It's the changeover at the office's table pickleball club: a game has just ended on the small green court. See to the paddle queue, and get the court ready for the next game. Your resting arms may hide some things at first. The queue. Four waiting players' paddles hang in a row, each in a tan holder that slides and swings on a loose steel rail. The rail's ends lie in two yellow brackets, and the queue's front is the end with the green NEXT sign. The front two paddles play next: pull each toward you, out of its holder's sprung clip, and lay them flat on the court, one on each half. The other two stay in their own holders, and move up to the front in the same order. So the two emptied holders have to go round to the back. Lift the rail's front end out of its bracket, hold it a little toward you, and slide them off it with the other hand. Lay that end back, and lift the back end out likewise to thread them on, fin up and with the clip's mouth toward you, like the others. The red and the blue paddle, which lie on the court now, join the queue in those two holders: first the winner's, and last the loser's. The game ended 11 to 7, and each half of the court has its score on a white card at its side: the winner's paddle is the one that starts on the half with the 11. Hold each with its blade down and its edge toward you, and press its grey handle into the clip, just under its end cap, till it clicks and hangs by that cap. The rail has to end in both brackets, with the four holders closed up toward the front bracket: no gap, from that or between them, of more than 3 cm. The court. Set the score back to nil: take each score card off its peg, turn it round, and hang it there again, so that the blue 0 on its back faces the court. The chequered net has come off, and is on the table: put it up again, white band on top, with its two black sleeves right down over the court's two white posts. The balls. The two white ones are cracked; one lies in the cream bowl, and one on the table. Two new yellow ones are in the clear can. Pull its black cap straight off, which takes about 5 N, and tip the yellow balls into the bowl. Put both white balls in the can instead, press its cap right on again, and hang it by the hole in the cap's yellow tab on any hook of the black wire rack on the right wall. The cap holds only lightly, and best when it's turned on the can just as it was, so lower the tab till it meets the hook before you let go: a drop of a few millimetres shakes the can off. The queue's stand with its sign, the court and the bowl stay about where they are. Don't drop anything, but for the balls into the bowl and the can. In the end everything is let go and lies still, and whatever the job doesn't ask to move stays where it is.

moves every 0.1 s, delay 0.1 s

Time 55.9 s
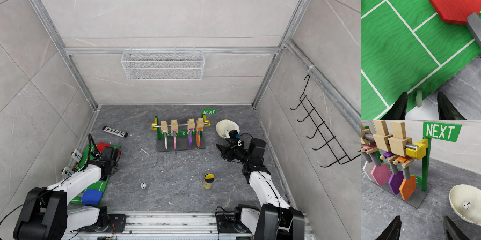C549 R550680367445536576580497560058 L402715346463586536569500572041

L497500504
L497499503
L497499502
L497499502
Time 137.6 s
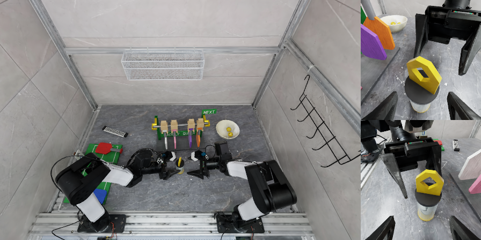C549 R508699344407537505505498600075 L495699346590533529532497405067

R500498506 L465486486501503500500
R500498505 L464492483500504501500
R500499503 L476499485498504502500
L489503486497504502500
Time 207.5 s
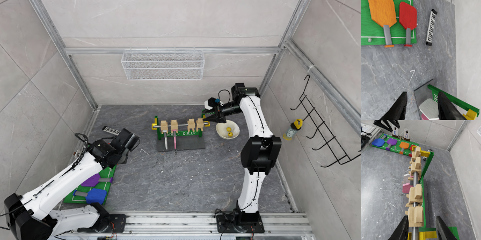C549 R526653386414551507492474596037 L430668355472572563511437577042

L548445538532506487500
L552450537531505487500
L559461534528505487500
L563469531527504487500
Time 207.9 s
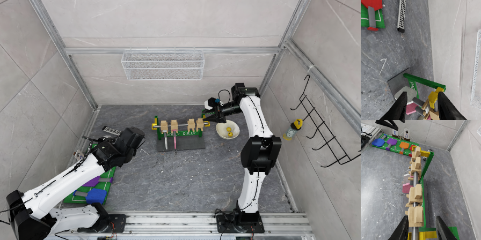C549 R526653386414551507492474596037 L443659364483557580511420559042

L567480526524503487500
L569488523522503488500
L570495520520502488500
L569497518519502487500
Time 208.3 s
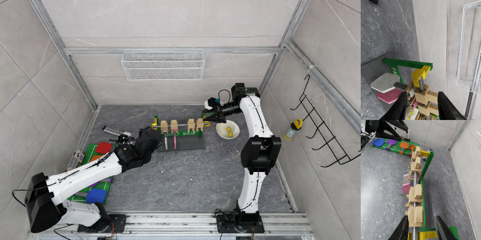C549 R526653386414551507492474596037 L464660370491543590510411544042

L570496517519502486500
L570494517519502486500
L572490517519502485500
L574484517520503483500
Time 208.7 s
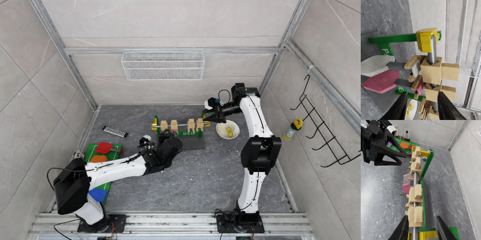C549 R526653386414551507492474596037 L481668373495536593510407536042

L553475513517502484500
L530470508513501486500
L513467505510499488500
L509468504508499489500
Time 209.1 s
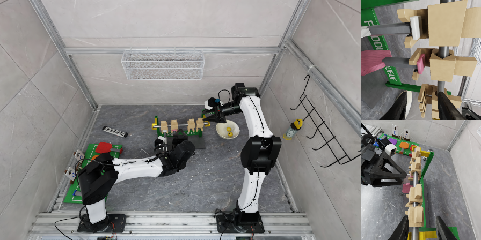C549 R526653386414551507492474596037 L497672376500526597507404526042

L509472504507500490500
L509475503506501491500
L508479502505501492500
L506486501504501494500
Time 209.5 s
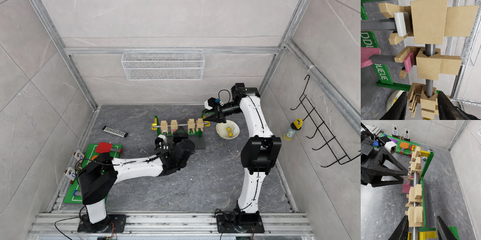C549 R526653386414551507492474596037 L498668377500521598501402521042

L504492500502500496500
L502496499
hold
hold
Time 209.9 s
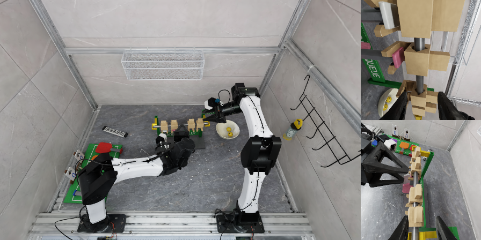C549 R526653386414551507492474596037 L500664377501519598497402519042

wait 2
R498502500499499500500 L500502502
R496505500498498500500 L500504505
R496506500497498500500 L500504506500500501500
R495508500496498500500 L500505508
R495510501496498500500 L501507510
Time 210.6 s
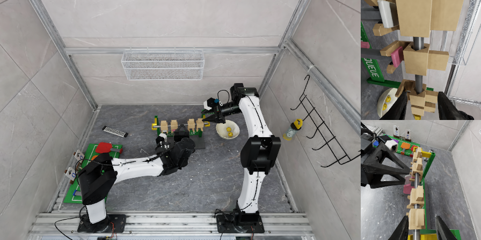C549 R525654385414551505491475596037 L500664377501518598497402518042

R495509502496498500500 L501508510
R495509502496498500500 L500509512499500503500
R496510502495498500500 L500509513499500503500
R497509502495499500500 L501508513499500503500
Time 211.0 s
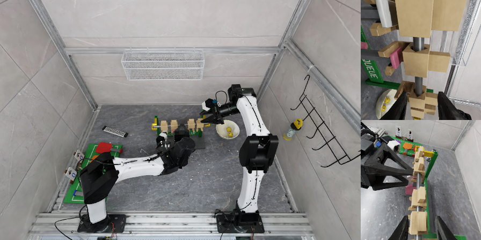C549 R524656385414551502489478597037 L500664379500518598496402518042

R496509501494499500500 L501509513499501503500
R496509501493499500500 L501509513499501503500
R496509501493500500500 L501509512499501502500
R497510501493500500500 L502508513
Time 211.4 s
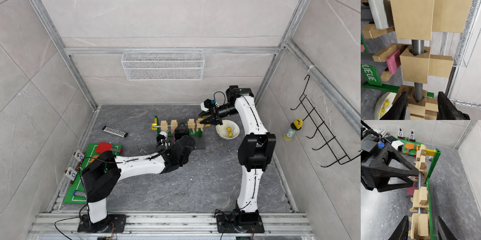C549 R523658385414551499488481598037 L500665381499518598497402518042

R497510501492500499500 L502508513499502502500
R497511501491500499500 L502508513498502502500
R498510501492501499500 L501508513498502502500
R499507500494501499500 L502509513499502502500
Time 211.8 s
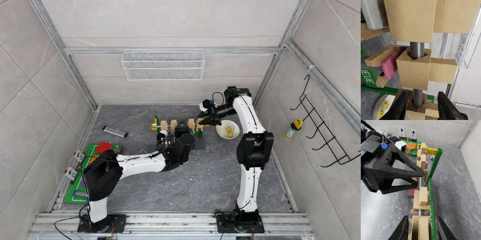C549 R522660385414551497487485598037 L500665383499518598497402518042

R500504500496501499500 L501511512498502503500
R501504500496501499500 L501511510498502503500
R501504500496501499500 L501509507498502503500
R501504500496501499500 L501507506499501502500
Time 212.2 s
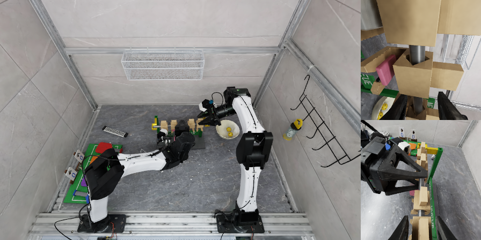C549 R521660385414551496488488598037 L500666385499518598496402518042

R501504500497500499500 L501508505499501503500
R501504501 L501508505499501503500
R501503501 L501507505
R501502501 L500504504
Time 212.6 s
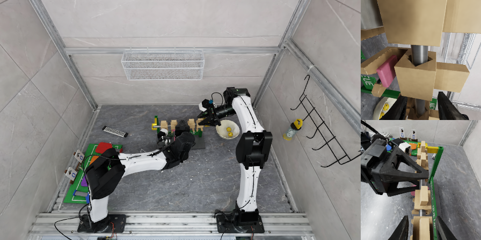C549 R521661385414551494488491599037 L500667386500519598498402519042

hold
hold
hold
hold
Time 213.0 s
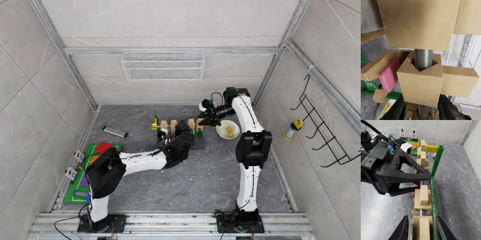C549 R521661385414552494488491599037 L500668387500519598499402519042

hold
hold
R500500500500500500462 L500500499500500499460
R500500500500500500462 L500500499500500499460
R500500500500500501483 L500500499500500500480
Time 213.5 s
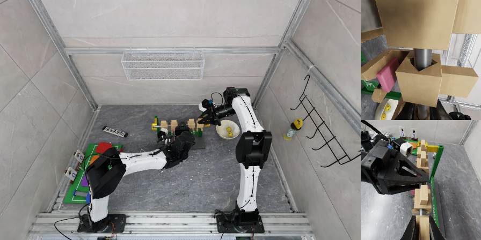C549 R521661385415552494488491599017 L500667387500519598499402519020

R500500500500500501491 L500501499499500501488
R500500500500500501491 L500501499499500501488
R500500500500500501491 L500501499499500501488
R499493499506500498491 L500496499500500498490
R498487497512500495491 L500491499500500495490
R498482497512500493491 L500488499500500493490
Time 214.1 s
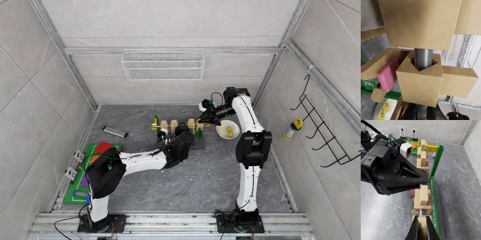C549 R521661385415552495488490599009 L500667387500519598497402519013

R498477497511500491491 L500484499500500491490
R499476498511500494491 L500484499501501491490
R500478496513500495491 L501485499501501492490
R500482494507501497491 L501488496500503494490
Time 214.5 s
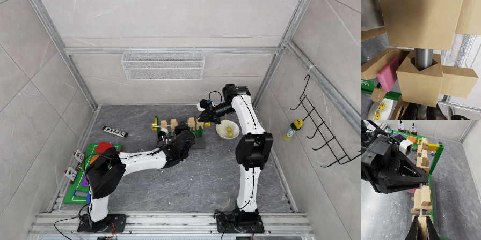C549 R521659385418558498486484598009 L500666387500518598493402518013

R500483493503503498491 L501488495500504495490
R500483488499506498491 L501488491500507495490
R500484482497510498491 L501489487500510495490
R501485476496513499491 L502490483501513496490
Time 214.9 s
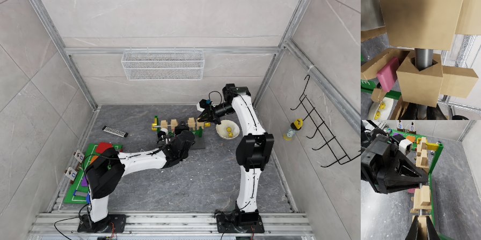C549 R521659385419558499488485598009 L500666387500519598493402519013

R500487475495514500491 L502491482501515497490
R500489478498513501491 L502493484502513498490
R499492481499512502491 L500495486502512499490
R513491486501508502491 L500494490502508498490
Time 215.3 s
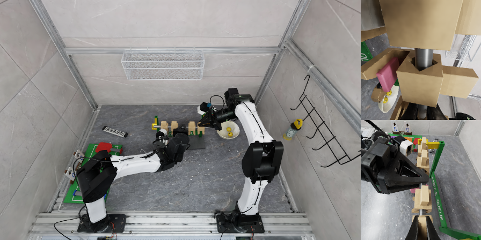C549 R521659378419558505501492600009 L501666382515521597496402521013

R527488489502505501491 L499493494502505497490
R543486489505502500491 L499493496502502497490
R557486488510501499491 L496493498502501498490
R559485489514500498491 L492493500502499498490
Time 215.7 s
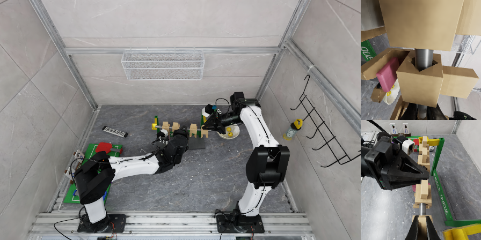C549 R529659374418557508506496600009 L503666380521521596498402521013

R550484489517498498491 L492493500502499497490
R527484491515496498491 L493492500502499497490
R510487491510496499491 L494488501502498493490
R495501476504494501491 L494486502502497492490
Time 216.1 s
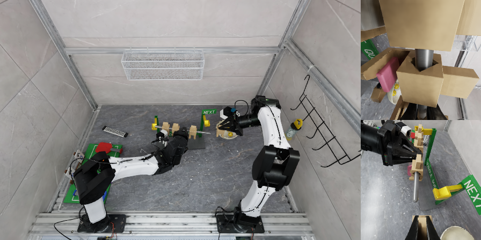C549 R545658373420558515508485599009 L503668380522522595504402521013

R487514460501494502491 L495487503502497492490
R481524448498493503491 L496489502502497494490
R477524448500493503491 L497491501501498496490
R471524457502494503491 L498494501
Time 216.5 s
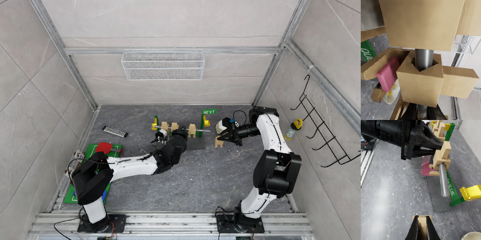C549 R542666360418557507503491600009 L502666380522520596498402521013

R467527462502495503491 L499496500
R462527469503496504491 L500497500
R459527475502498504491 L501498499
R456527480502500505491 L501498499
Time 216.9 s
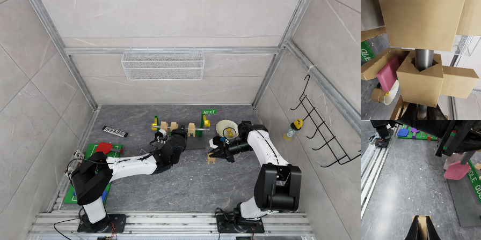C549 R531677345418557498494495600009 L501665380521519596495402521013

R454527484501501505491 L501498499
R452526487501502506491 L501498499
R451524490501503507491 L501498499
R451524492502503507491 L501498499
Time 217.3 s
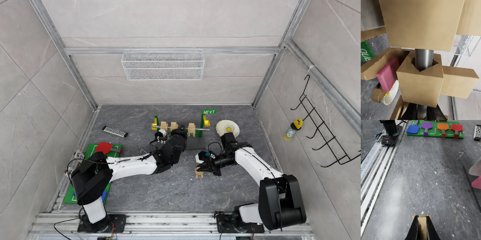C549 R517690333418557491488499599009 L501665380521519596495402521013

R452523494503503506491 L501498499
R465522504505505505491 L501498500
R477521513506506505491 L501498500
R487515519506507505491
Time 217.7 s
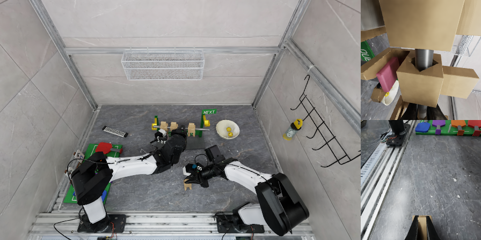C549 R505702325418555486485503599010 L501665381520519596496402521013

R491508518507505505491 L502498500
R494500514507504504491 L501498500
R496500509505503502491 L501498500
R498500506503502501491 L501498500
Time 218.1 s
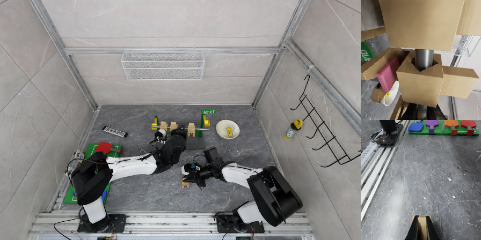C549 R503705328415552490489501599010 L501665381520519596496402521013

R498500505503502501491 L501498500
R499500505503502501491 L501498500
R499500504503502500491 L502498500
R499500504 L501497500
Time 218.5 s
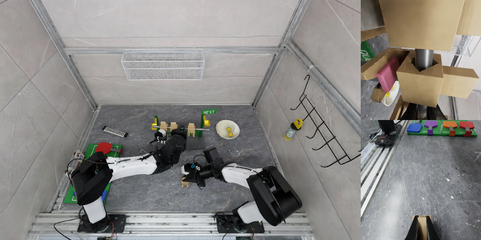C549 R502705329415552491489500599010 L501665381520520596496402521013

R499500503 L501497500
L501497500
L501497500
L501497500
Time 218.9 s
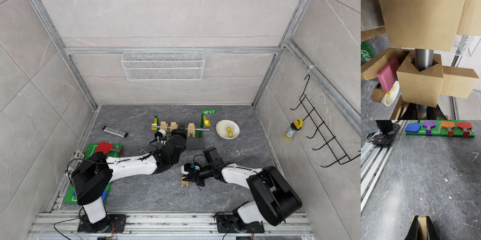C549 R502705330415552493491498600010 L501666381520520596497402521013

L501497500
L501497500
L501497500
L501497500
L501497500
L501498500
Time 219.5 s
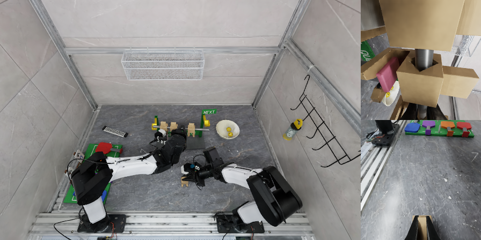C549 R502705330415552493491498600010 L501666381520520596497402521013

L501498500
hold
R501500500499500500527
R501500499499500500527
R500499499499499501521
R500498498
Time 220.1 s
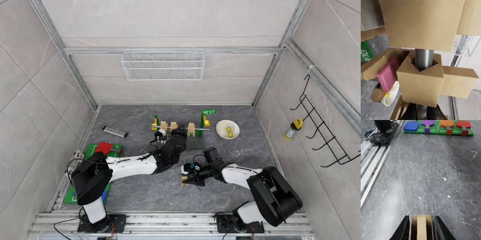C549 R502706330415553494492497600035 L501665381520520596496402521013

R500498499
R499498498
R511480499499499501500
R523462499
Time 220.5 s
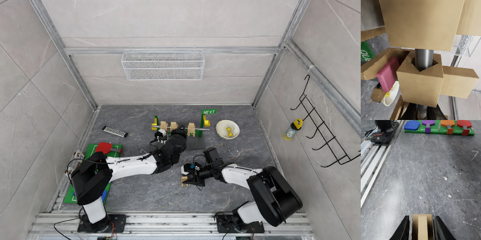C549 R502706330416553494491497600035 L501665381520520596496402521013

R522440499500501501500
R514429494500501501500
R508430485496500499500
R507434483493501498500
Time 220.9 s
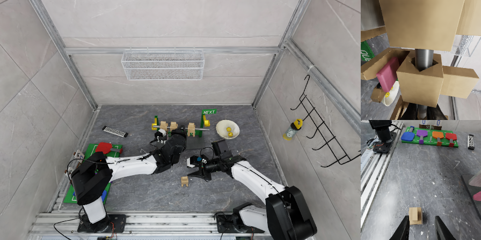C549 R508687332415552500495491599035 L501665381520520596496402521013

R507435484492502497500
R508436485492504497500
R509436487492505496500
R509437488492506496500
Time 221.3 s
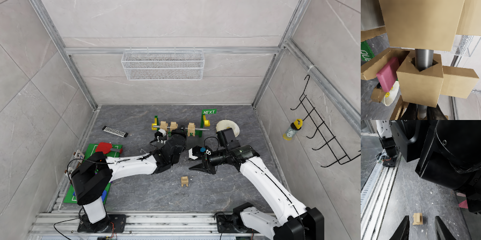C549 R509663330415552501495491599035 L501665381520520596496402521013

R510440491492506495500
R510444493492506495500
R509456501491507495500
R509465507491507495500
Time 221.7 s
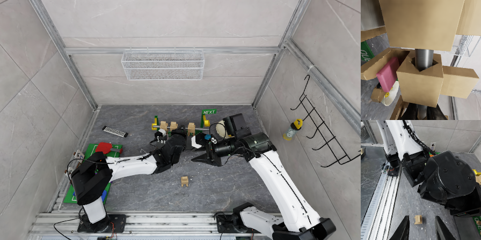C549 R511640328415552503498491600035 L501665381520519596496402521013

R508479518492507495500
R508487526493506495500
R507501537495505496500
R506509544497504496500
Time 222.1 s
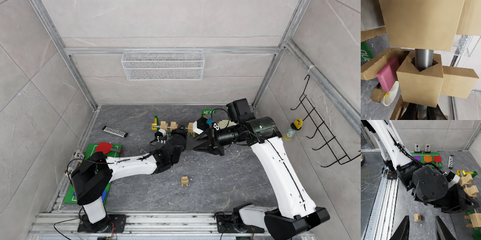C549 R512632335416555505504496600035 L501665381520519596496402521013

R504519552499503497500
R503524558501502498500
R503526562503502499500
R502525566505502500500
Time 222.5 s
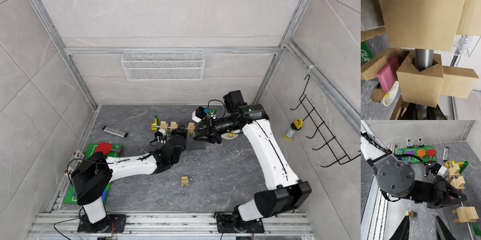C549 R514640351419558504508503600035 L501665381520519596496402521013

R501523567506501500500
R500522568506501501500
R500513548506500501500
R500504526505500501500
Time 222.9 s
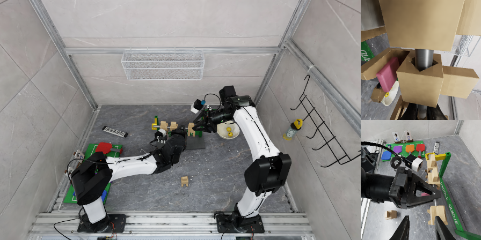C549 R514649368420559506509503600035 L501665381520519596496402521013

R500494509505500501500
R500489505505500502500
R500490504505500501500
R500490503504500501500
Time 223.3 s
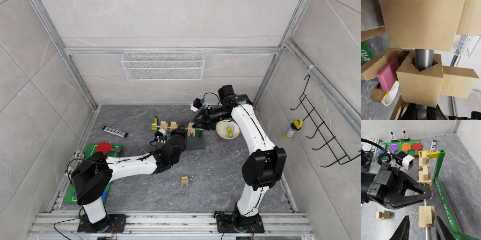C549 R514652374420559507510502600035 L501665381520519596496402521013

R500492503503500501500
R501495501
R501498500
hold
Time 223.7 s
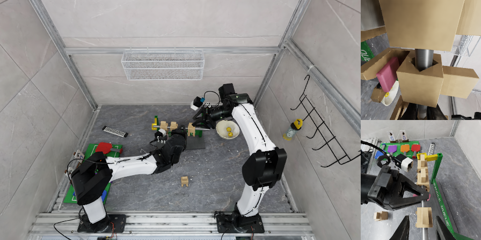C549 R514650375419559509509499600035 L501665381520519596496402521013

hold
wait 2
R498502500500499502500
R497504501
R497506502500499503500
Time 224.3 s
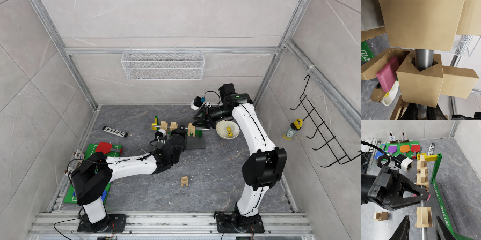C549 R514650375419558509509498600035 L501665381520519596496402521013

R497510502
R496512501499499503500
R496510501
R496510501
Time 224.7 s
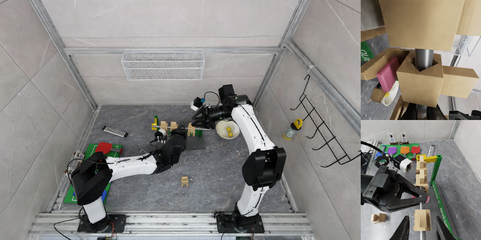C549 R513651376418556508509497600035 L501665381520519596496402521013

R495509501499499502500
R495509500
R494510499
R494512499
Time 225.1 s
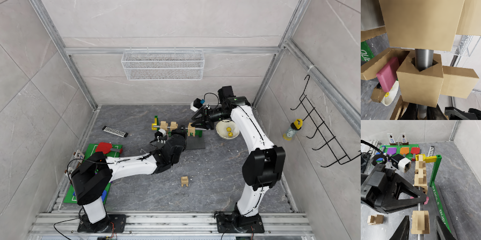C549 R513653377417555509508496600035 L501665381520519596496402521013

R494513498
R494512498
R493511498
R493510497
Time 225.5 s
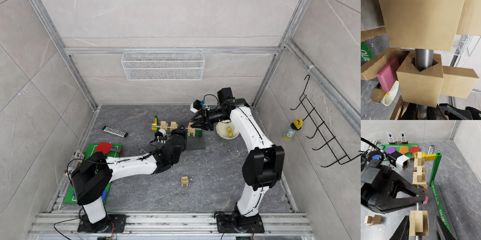C549 R512656378416554509508496600035 L501665381520519596496402521013

R493508496
R494506496
R495504496
R496504496
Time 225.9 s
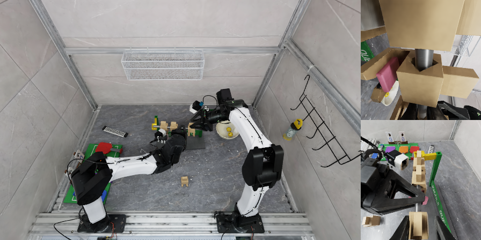C549 R512657378416554509508496600035 L501665381520519596496402521013

R496504495
R496504495
R496503495
R498501497
